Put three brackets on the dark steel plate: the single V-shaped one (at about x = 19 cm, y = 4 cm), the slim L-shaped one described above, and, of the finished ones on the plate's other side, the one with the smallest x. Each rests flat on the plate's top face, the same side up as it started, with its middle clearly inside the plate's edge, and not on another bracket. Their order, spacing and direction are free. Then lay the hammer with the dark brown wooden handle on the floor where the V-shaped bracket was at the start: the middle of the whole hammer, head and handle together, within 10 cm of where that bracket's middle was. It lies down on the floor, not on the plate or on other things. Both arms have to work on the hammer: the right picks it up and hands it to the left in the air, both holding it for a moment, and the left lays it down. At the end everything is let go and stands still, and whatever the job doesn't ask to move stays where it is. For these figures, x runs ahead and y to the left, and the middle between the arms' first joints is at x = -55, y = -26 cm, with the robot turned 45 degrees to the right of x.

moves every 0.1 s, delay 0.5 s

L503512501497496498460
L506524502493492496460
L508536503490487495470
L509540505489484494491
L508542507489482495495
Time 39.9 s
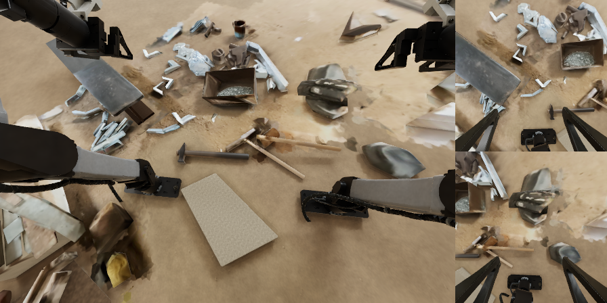C566 R596569333502589545600503491093 L419566351505587548600499491093

L507542508489481495500
L507542508489480495500
L507542507489479496500
L508542506489479497500
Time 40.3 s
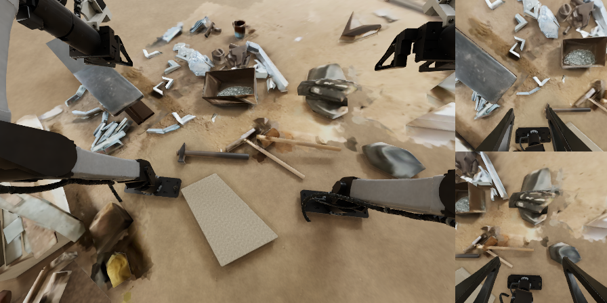C566 R596569333502589545600503491093 L422574351506591542600495497047

L508543506489479497500
L507543505489479498500
L507543505489479498500
L508543504489479499500
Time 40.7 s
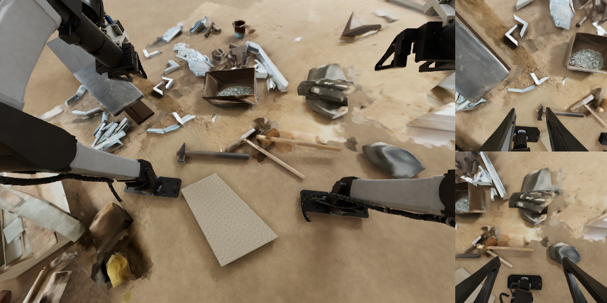C566 R596569333502589545600503491093 L425587353505595531599490513045

L507540504489480500500
L505530502492484501500
L503526501493486501500
L502522498494487501500
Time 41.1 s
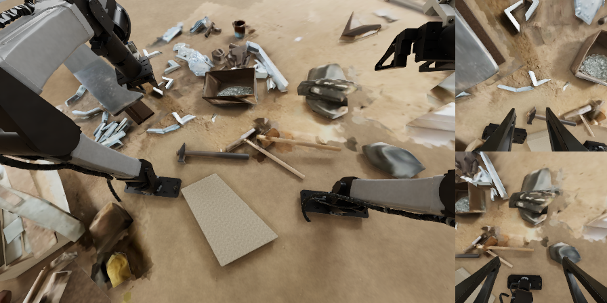C566 R596569333502589545600503491093 L428599354504598521595490530045

L502523497493489502500
L502522496492490502500
L501517496493493502500
L500515495494494502500
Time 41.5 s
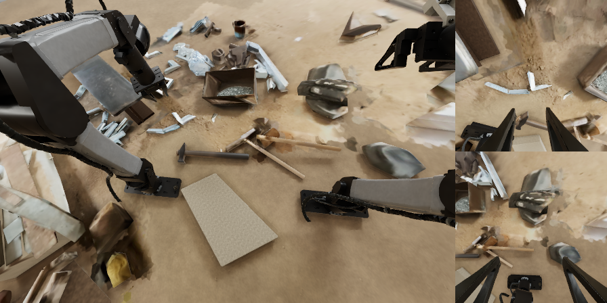C566 R596569333502589545600503491093 L431611356503599511588492548045

L499513494494494502500
L500513494494495502500
L500515493493495502500
L500515493493495502500
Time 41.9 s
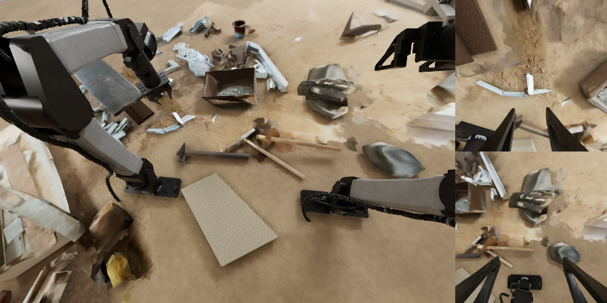C566 R596569333502589545600503491093 L433617358503600507583494556045

L500512492494496502500
L499509492495497502500
L499507492496498502500
L498506491495499502500
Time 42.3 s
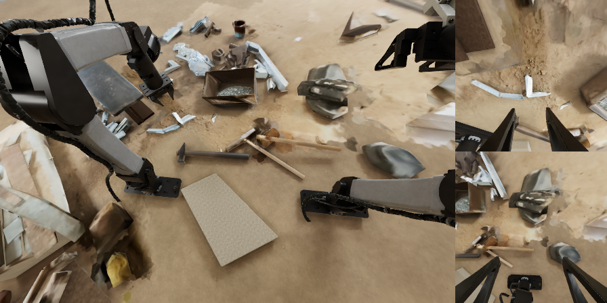C566 R596569333502589545600503491093 L433619359503600505580495560045

L498506491495499502500
L498506491495499502500
L498506491495499502500
L498504492496499502500
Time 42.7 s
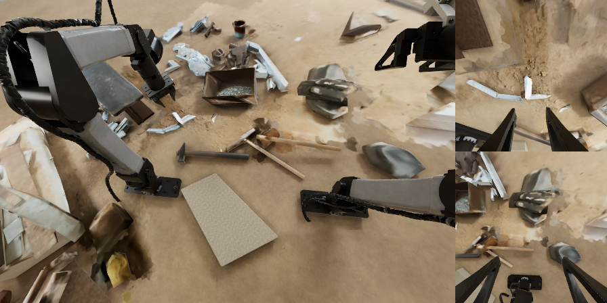C566 R596569333502589545600503491093 L434621359503600504578495562045

L498502494497500501500
L499500496
L499500498
hold
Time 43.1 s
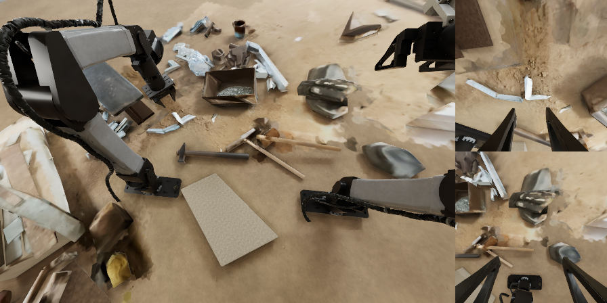C566 R596569333502589545600503491093 L434622359502600503578496563045

hold
hold
L502511500
L503522499
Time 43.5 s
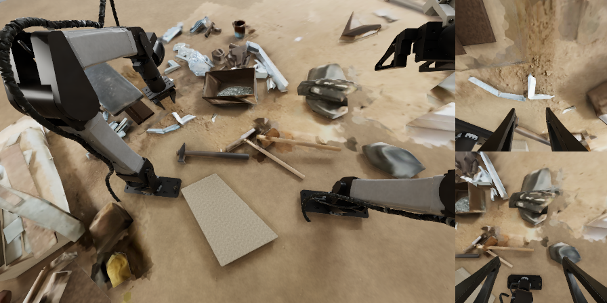C566 R596569333502589545600503491093 L434623357501600500577499563045

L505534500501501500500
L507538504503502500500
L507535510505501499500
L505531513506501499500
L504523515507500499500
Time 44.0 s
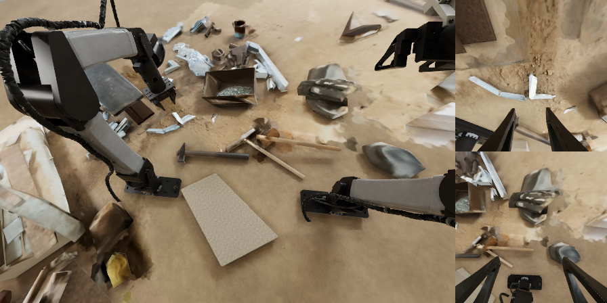C566 R596569333502589545600503491093 L434624356501600499577500563045

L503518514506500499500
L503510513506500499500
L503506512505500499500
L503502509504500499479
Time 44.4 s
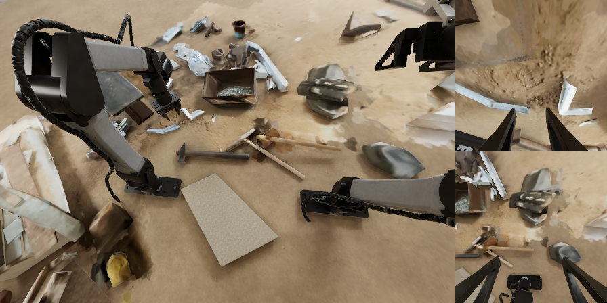C566 R596569333502589545600503491093 L435637352500600494579504562045

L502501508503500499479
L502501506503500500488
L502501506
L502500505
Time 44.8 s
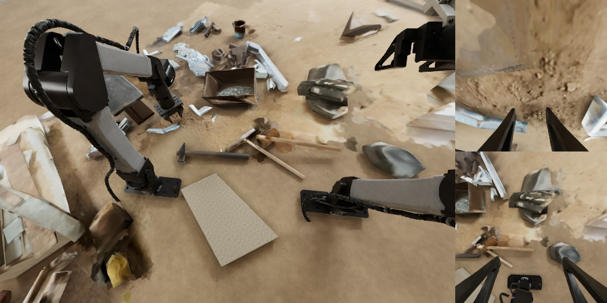C566 R596569333502589545600503491093 L435642354500600497579502562045

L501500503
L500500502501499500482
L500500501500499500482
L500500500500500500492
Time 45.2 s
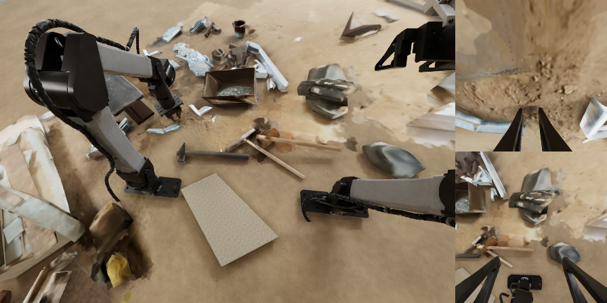C566 R596569333502589545600503491093 L435643355500600498579501562024

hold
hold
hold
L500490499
